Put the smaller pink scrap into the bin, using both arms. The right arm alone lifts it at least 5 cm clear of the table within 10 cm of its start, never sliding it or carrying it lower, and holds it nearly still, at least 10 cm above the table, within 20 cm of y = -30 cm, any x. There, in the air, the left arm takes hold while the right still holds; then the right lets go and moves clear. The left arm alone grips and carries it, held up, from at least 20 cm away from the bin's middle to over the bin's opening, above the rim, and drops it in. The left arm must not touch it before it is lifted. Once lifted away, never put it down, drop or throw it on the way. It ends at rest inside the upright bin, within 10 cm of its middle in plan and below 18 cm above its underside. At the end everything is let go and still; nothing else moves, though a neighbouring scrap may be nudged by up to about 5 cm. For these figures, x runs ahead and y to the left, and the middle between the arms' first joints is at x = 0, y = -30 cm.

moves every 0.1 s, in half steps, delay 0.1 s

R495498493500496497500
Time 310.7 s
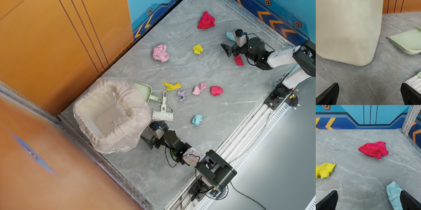C575 R595832430440539570575497566093 L487837310425543550559510580092

R492498489500494493500
R482494471499484484500
R471484459498474477500
R458472447500466473500
R451468444501462470500
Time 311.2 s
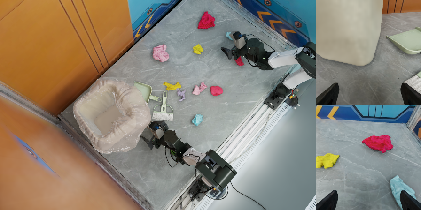C575 R593833425439547563568491573093 L487837310425543550559510580092

R455478439499460464500
R461488434497460461500
R465492432496460459495
R466492431496460459495
R466492431496460459495
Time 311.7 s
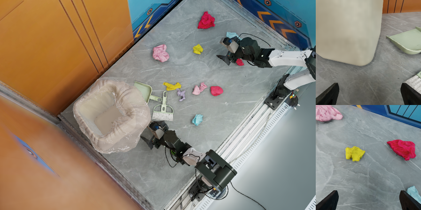C575 R584831413437562546544480587089 L487837310425543550559510580092

R467492432496462459500
R469498431496462459500
R473510431495462455500
R476514431495460455495
R476512431495460455495
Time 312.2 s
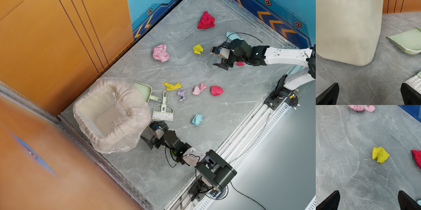C575 R575829401443577530516474595085 L487837310425543550559510580092

R476510431493460456495
R478510430493460456500
R481512428493460456500
R484514428495460455500
R487516429495460455495
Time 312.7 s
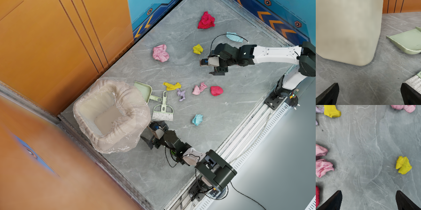C575 R566830389457589516486476596080 L487837310425543550559510580092

R488516430495460455495
R491516431494460453500
R492516430494460453500
R497518433494462453500
R506518439495466457500
